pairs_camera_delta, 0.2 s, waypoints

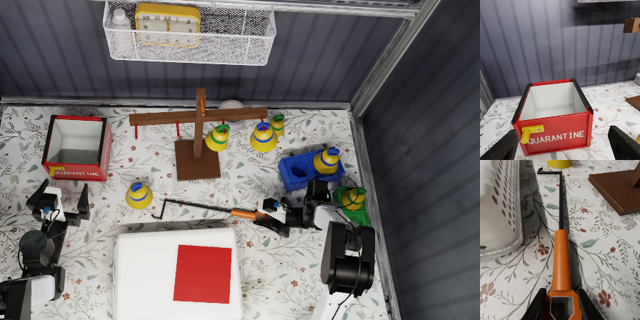R 54 165 1250, -90 4 44, 16 -90 41, 32. L -436 68 1075, 8 -90 44, 98 15 14, 92. Camera 1205, 12 -42 -90

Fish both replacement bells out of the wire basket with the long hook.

R: position x=-2 y=+8 z=+3 rotation rx=-1.3 ry=-0.6 rz=-0.2 grip=-32 | L: position x=+0 y=+0 z=+0 rotation rx=+0.0 ry=+0.0 rz=+0.1 grip=+1
